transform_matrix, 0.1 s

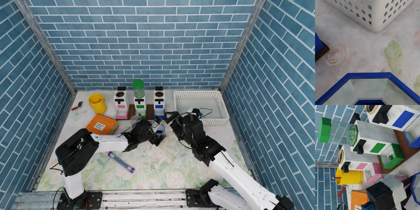R 292 -132 254, 81 42 -41, -19 -47 -86, 92. L 338 -75 72, 55 -62 -56, -75 -66 -1, 91. Camera -120 -62 867, 64 -1 -77, -1 -100 0
right matrix: 0.559 -0.193 0.806 0.292 -0.773 -0.474 0.423 -0.132 0.301 -0.859 -0.414 0.254; gripper: 0.092
left matrix: 0.364 -0.749 0.554 0.338 -0.421 -0.663 -0.619 -0.075 0.831 -0.008 -0.556 0.072; gripper: 0.091

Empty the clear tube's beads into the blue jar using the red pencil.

right matrix: 0.560 -0.192 0.806 0.292 -0.772 -0.475 0.423 -0.132 0.302 -0.859 -0.414 0.254
left matrix: 0.379 -0.760 0.528 0.312 -0.481 -0.650 -0.589 -0.044 0.791 -0.030 -0.612 0.080; gripper: 0.092
